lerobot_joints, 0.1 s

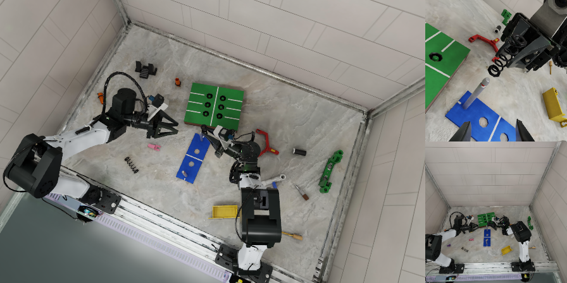R joints 22 117 49 68 -58 0, 364 -3 152, 18 98 -2, -98 18 2, 18. L joints -8 91 42 15 59 0, 334 106 154, 28 -91 -31, -78 -41 48, 38. Camera 128 -128 1012, 24 10 -97, 40 -92 0
{"right_j1.pos": 22.0, "right_j2.pos": 117.4, "right_j3.pos": 48.6, "right_j4.pos": 68.0, "right_j5.pos": -57.6, "right_j6.pos": 0.3, "right_grip.pos": 19, "left_j1.pos": -7.7, "left_j2.pos": 91.5, "left_j3.pos": 41.8, "left_j4.pos": 14.6, "left_j5.pos": 58.7, "left_j6.pos": 0.4, "left_grip.pos": 40}

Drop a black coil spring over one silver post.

{"right_j1.pos": 23.4, "right_j2.pos": 118.3, "right_j3.pos": 49.8, "right_j4.pos": 70.4, "right_j5.pos": -56.4, "right_j6.pos": 1.9, "right_grip.pos": 14, "left_j1.pos": -7.7, "left_j2.pos": 91.5, "left_j3.pos": 41.8, "left_j4.pos": 14.6, "left_j5.pos": 58.7, "left_j6.pos": 0.4, "left_grip.pos": 41}
